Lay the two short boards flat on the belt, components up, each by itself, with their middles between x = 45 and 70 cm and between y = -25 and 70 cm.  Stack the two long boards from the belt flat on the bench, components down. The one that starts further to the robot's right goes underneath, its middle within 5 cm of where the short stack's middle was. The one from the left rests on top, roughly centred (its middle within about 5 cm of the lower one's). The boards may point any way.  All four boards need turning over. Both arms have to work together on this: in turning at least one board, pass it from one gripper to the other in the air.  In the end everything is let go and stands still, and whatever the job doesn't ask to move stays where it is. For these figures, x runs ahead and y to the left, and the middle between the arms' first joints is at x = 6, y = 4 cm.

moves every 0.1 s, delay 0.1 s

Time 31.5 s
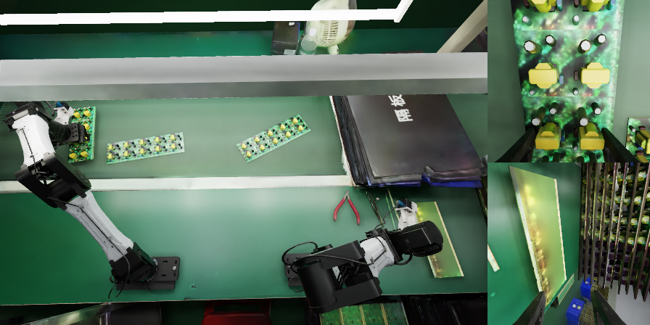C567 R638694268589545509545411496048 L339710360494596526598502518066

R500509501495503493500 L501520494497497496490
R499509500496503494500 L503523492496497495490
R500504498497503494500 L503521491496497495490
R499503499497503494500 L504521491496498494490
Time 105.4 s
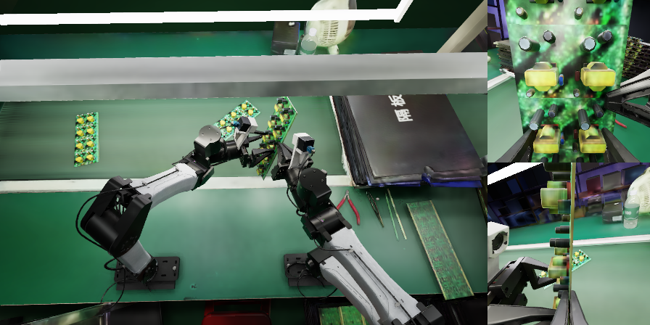C567 R522659330470518594593527524003 L516668335596511528529481406066

R501502500
R501502500
R501502500 L500500499499501500514
R501502500 L500500499499501500513
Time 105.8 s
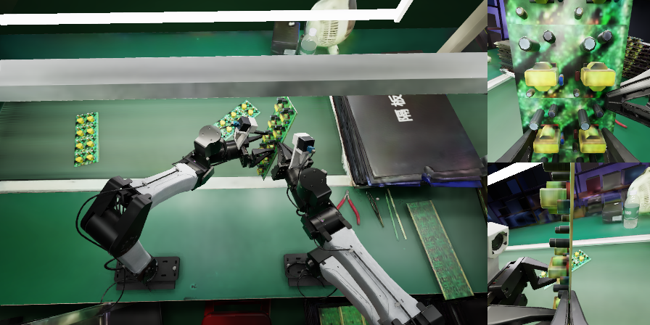C567 R522659330470518594593527524003 L516668336595511528529481406066

R501502500 L500500499499501500512
R500497500 L500502500
R499492500502501504498 L500505501
R499491500502501505498 L500507501
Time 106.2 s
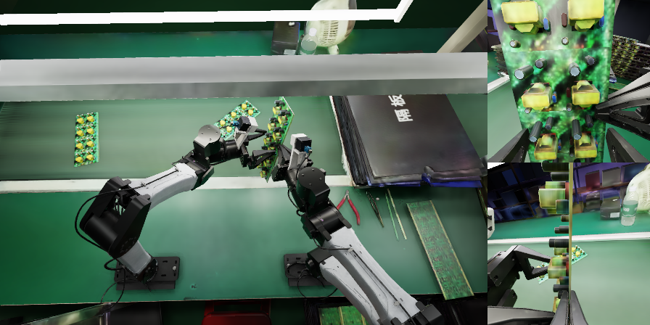C567 R523661330471522593595522524003 L516666335596509526527482406078

R507493502503500501498 L487505498
R516495504504500498498 L474504494
R516495503505498491498 L469504492
R510495500506496485498 L471505491
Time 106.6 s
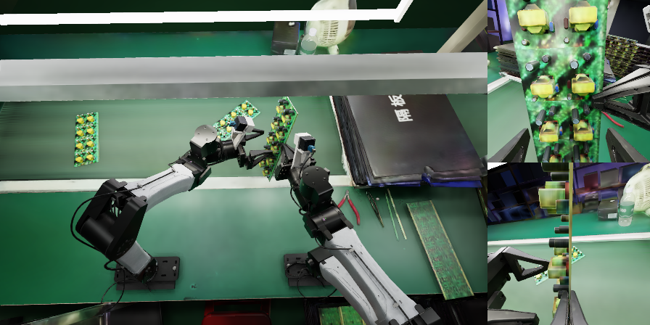C567 R528661331475521594596520521003 L511664334596509527528482406078

R499493496506493480498 L482509492497501501500
R495492495506492476498 L488514492497501502500
R496489495506492474498 L492515495497501502500
R497483495508492473498 L494512497497500502500
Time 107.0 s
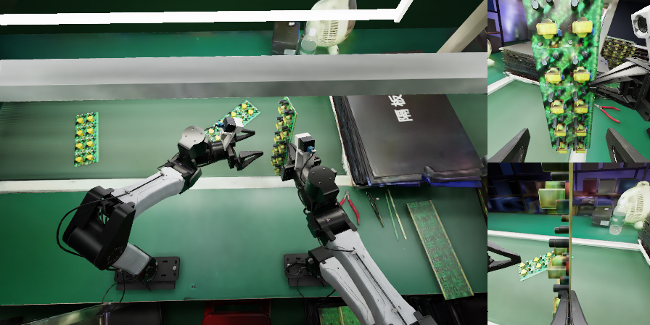C567 R529662330475523594596499526003 L507664333596509526528481406078

R498474495510492474498 L495509498
R499470495511492474498 L496509498
R501468495512493474498 L496510498
R502469495512493473498 L496511499
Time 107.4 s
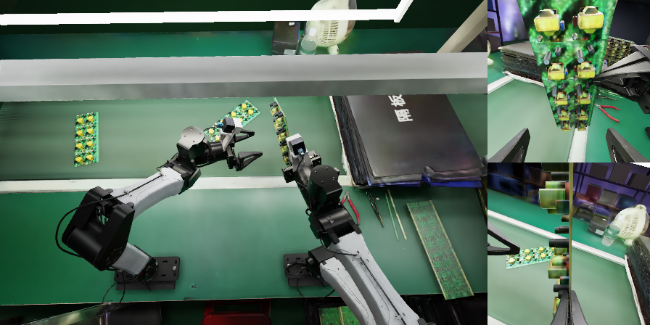C567 R529657329474522594592476531003 L507664332596508526527481406078

R505469495512494473498 L497510499
R509468496512495473498 L498507499
R513466495512497474498 L499505499
R515465495512498474498 L499503500
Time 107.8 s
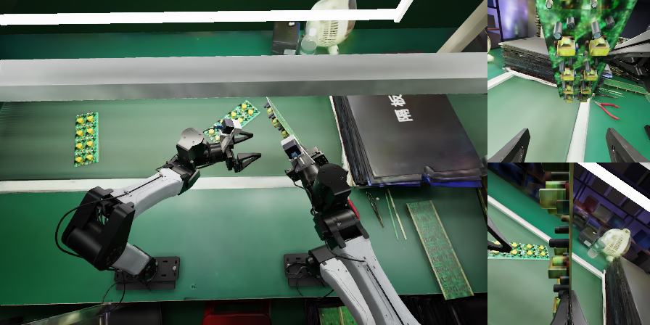C567 R531650328475519595581450532003 L506666332596510526528480406078

R519465494512499474498
R522466494511501474498
R529469493510504474498
R534471493509506475498
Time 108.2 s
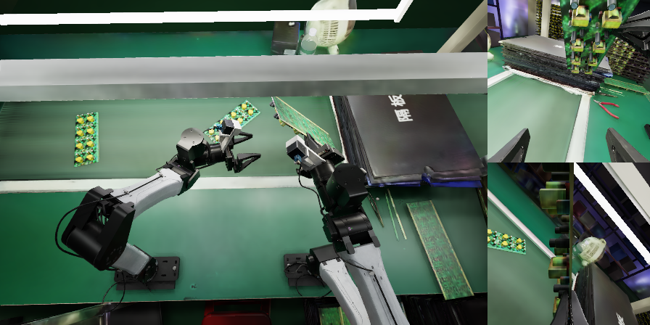C567 R539642327481515597566429523003 L506666332596511526528480406078

R524479494506504482498
R525483494504505484498
R527486494503507485498
R526486494503507487498
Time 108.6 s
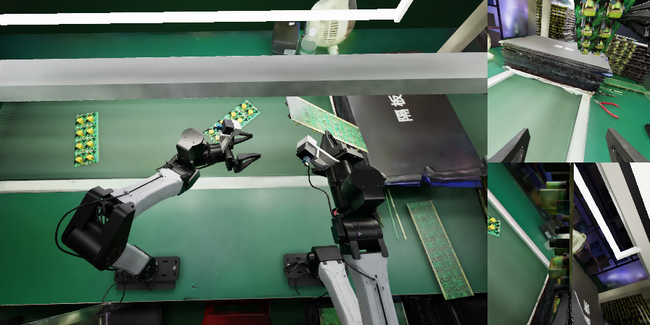C567 R549638326492512599554417515003 L505666332596511526528480406078

R533486493503510489498
R535486492503511490498
R535487492502511491498
R536489490502512492498
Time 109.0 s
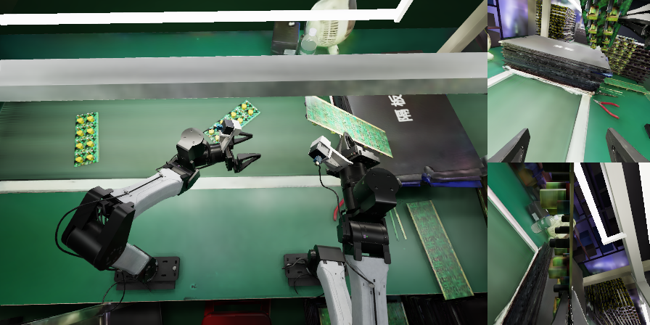C567 R562637325508512599546411507003 L506666332596511526528480406078

R535491490501512493498
R534493489501512494498
R535496488500513495498
R535499487500513496498
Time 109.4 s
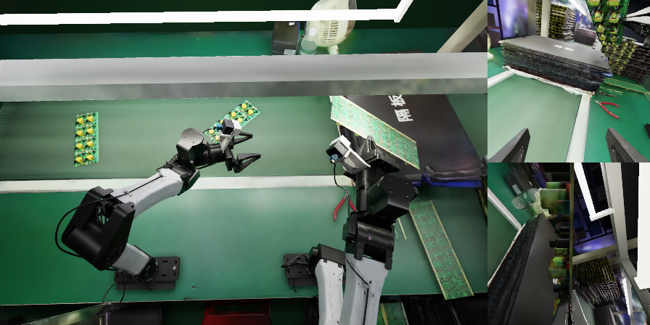C567 R577636321527511596541409499003 L506666332596511526528480406078

R534501488499513496498
R535505486499513497498
R535507485499513497498
R535506484499513497498
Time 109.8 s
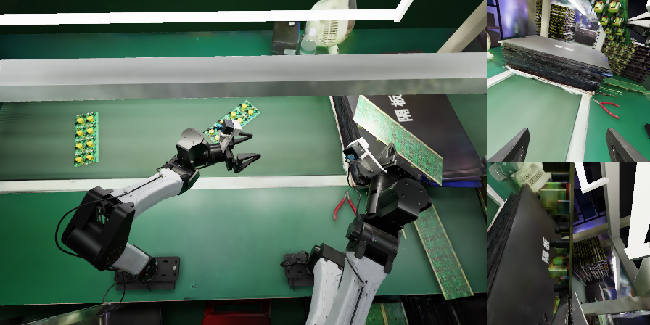C567 R590638315544512589538408493003 L506666332596511526528480406078

R534504484500513497498
R533503483500513497498
R533503483500513498498
R533505481500514498498
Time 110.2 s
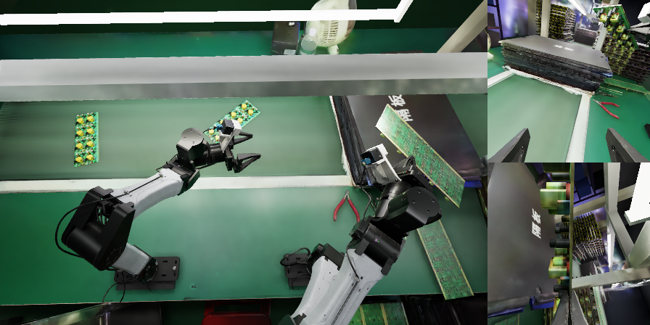C567 R601640309558513581535407489003 L506666332596511526528480406078

R534505480500514498498
R533506479500514497498
R533505476500515497498
R532505475500515497498
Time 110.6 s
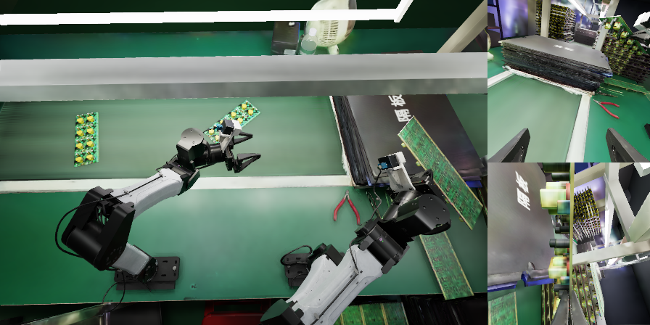C567 R613645300572515568533407484003 L506666332596511526528480406078

R532504473500515496498
R532504472499515496498
R532505470498515496498
R531505469498515496498
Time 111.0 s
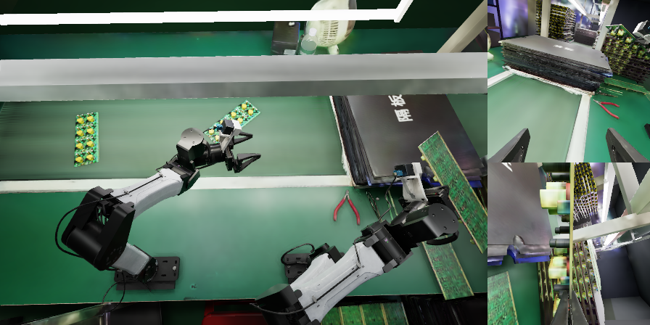C567 R623649290583516554530407481003 L506666332596511526528480406078

R521501479499510495498
R520502479499510495498
R521504476498511496498
R525505470497513495498
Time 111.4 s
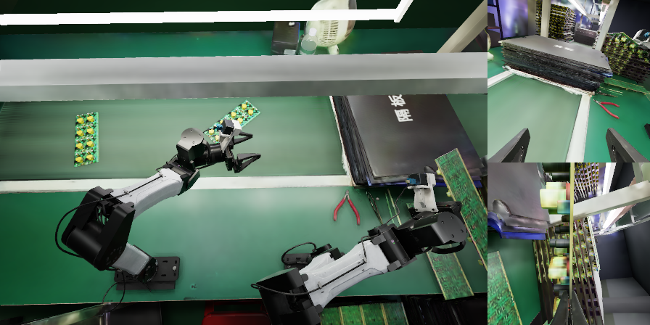C567 R630653283588517543528406480003 L506666332596511526528480406078

R519503476498510496498
R518506477497510496498
R519508476496510496498
R523512471494512496498
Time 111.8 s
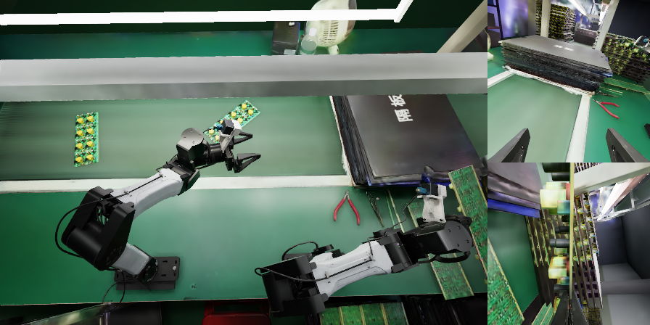C567 R637657274594518530525405480003 L506666332596511526528480406078

R518509478495509497498
R516511481494508497498
R517514482494507497498
R520521479492508498498
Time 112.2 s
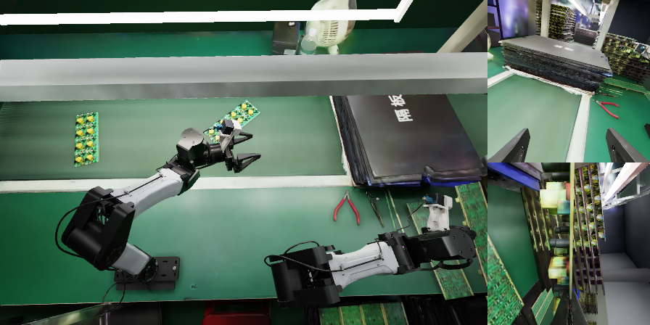C567 R643664267596521520525405483003 L506666332596511526528480406078

R518530483491506501498
R516531489490504501498
R514529494490502500498
R511529500490500500498
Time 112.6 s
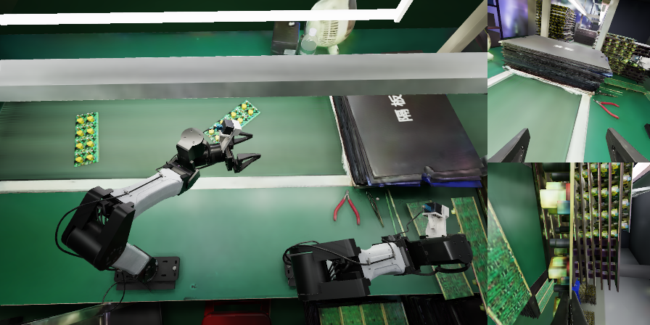C567 R647678262594530513531406490003 L506666332596511526528480406078

R509530504490499500498
R507529507491498500498
R505528508492497499498
R504524508494497498498
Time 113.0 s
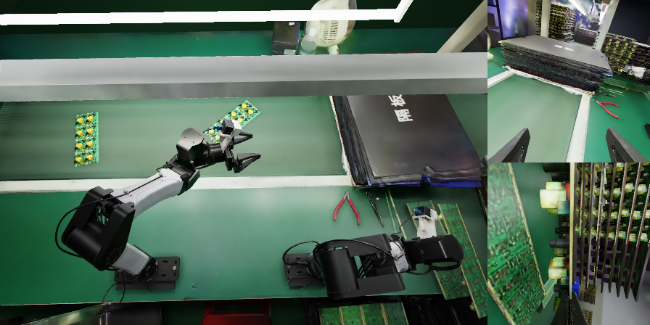C567 R649692263592537511538407499003 L506666332596511526528480406078

R503520507495497497498
R503512506496498496498
R503507505498499495498
R503504504499499495498
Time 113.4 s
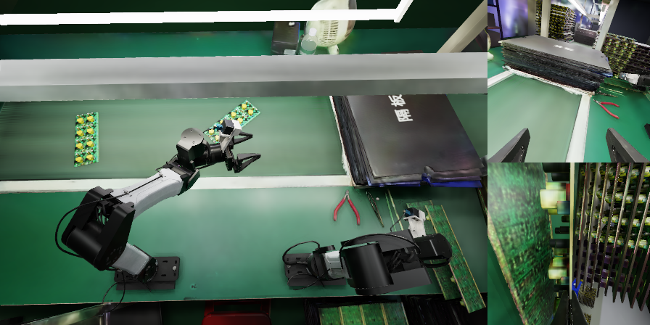C567 R649700264591539512539408504003 L506666332596511526528480406078

R502505503499499496498
R501505503499499497498
R500505503499499497498
R500504502
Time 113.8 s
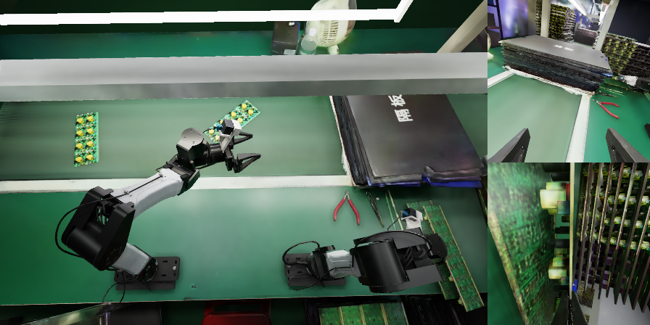C567 R649702264592538512538407504003 L506666332596511526528480406078

R500505502
R500505502
R500505503
R499503502
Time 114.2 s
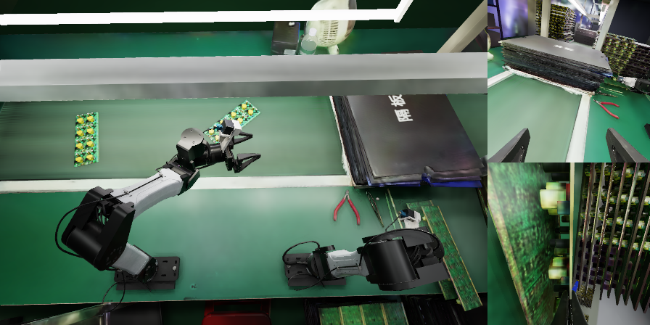C567 R649704264592537512537407504003 L506666332596511526528480406078

R499501502
R499501502
R499501502
R498502502
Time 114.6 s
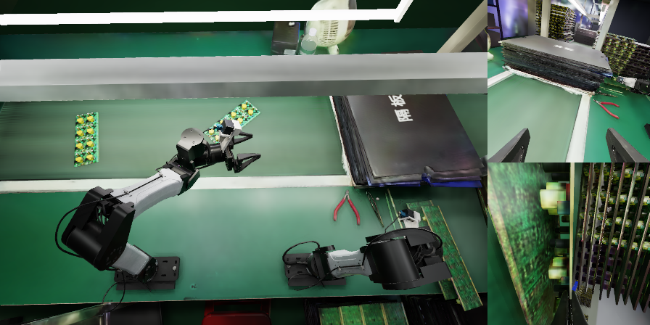C567 R650704264593536512536407504003 L506666332596511526528480406078

R498502502
R499502502
hold
hold
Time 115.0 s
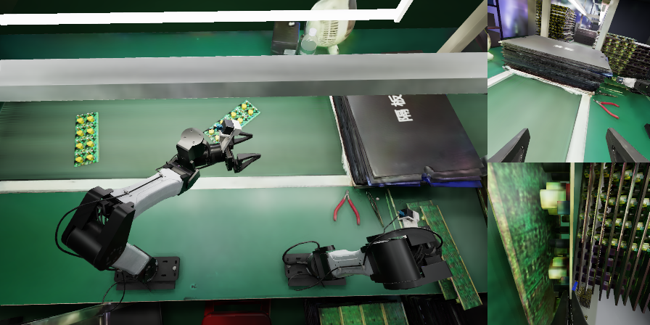C567 R649704265593536512535407505003 L506666332596511526528480406078

hold
hold
R499502500500501501514
R499504499500501500514
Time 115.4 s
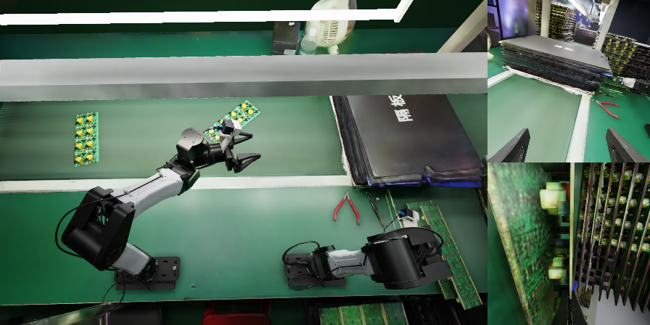C567 R649704265593536512535407505004 L506666332596511526528480406078

R499505499500500501529
R497510499500500502519
R495514499500500504528
R494518499500500505519
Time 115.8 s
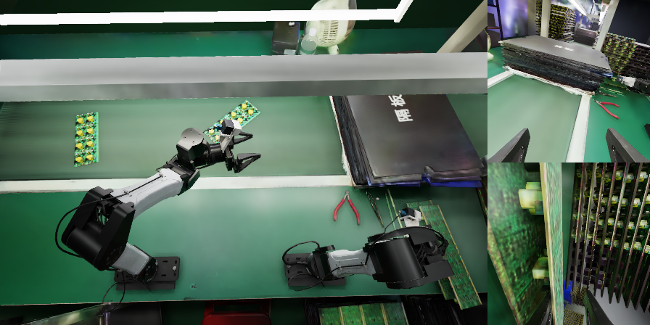C567 R650703265594531512531405505041 L506666332596511526528480406078

R494517499500500506511
R495513499500500505500
R488507498500500504500
R480503497500500505500
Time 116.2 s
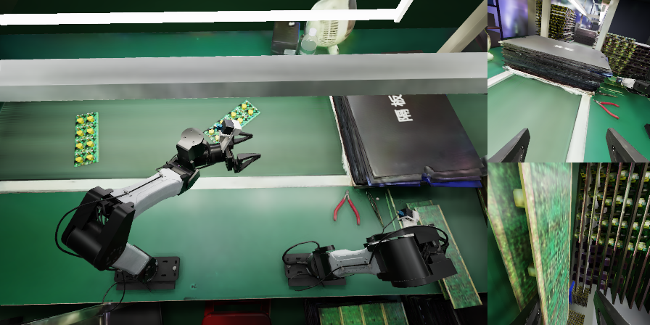C567 R650704265594532512532405505051 L506666332596511526528480406078

R477498498500500505500
R479493499500500506500
R482495501499500509500
R480504500498500515500
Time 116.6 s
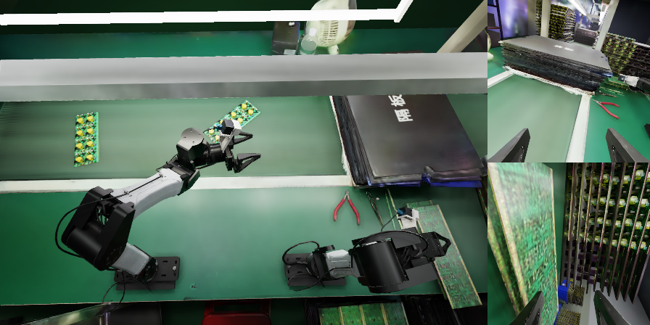C567 R646696265596526513526404504052 L506666332596511526528480406078

R480509501498501519500
R482509501498501521500
R483508502498501522500
R481508500498502522500
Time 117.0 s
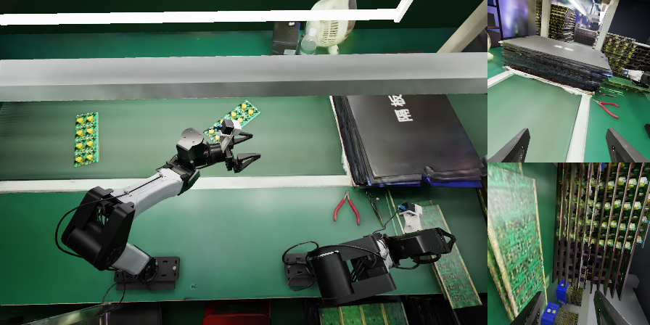C567 R643686267595529513528404505052 L506666332596511526528480406078

R481514499498502521500
R482518498498502520500
R485523496498502518500
R488523496498501515500
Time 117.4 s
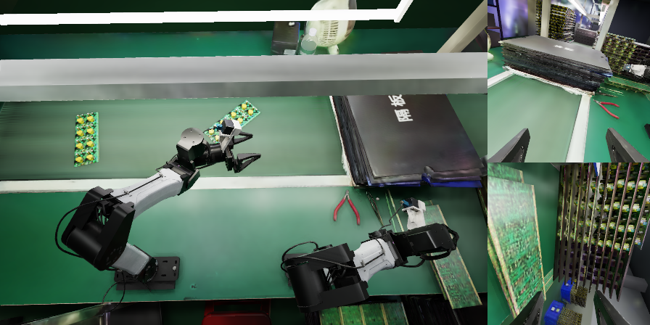C567 R640683268592536513536407506052 L506666332596511526528480406078

R490519497499501512500
R492515498500501510500
R493512498500501508500
R494510498501501507500
